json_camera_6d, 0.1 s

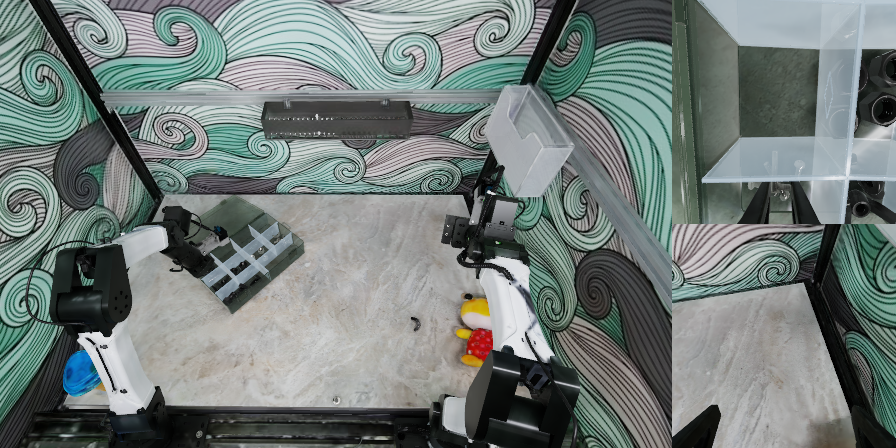R 325 12 799, 16 -17 97, 98 16 -14, 92. L -374 133 980, 21 45 87, 76 48 -44, 14. Camera 866, -1 -64 -76
{"right": {"position": [0.325, 0.012, 0.799], "rotation": [0.128, -0.973, -0.190, 0.978, 0.155, -0.136], "gripper": 0.092}, "left": {"position": [-0.374, 0.133, 0.980], "rotation": [0.616, -0.750, 0.242, 0.758, 0.482, -0.439], "gripper": 0.014}}

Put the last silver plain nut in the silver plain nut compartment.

{"right": {"position": [0.325, 0.012, 0.799], "rotation": [0.127, -0.973, -0.190, 0.978, 0.155, -0.137], "gripper": 0.092}, "left": {"position": [-0.372, 0.092, 0.931], "rotation": [0.624, -0.747, 0.230, 0.752, 0.492, -0.439], "gripper": 0.014}}
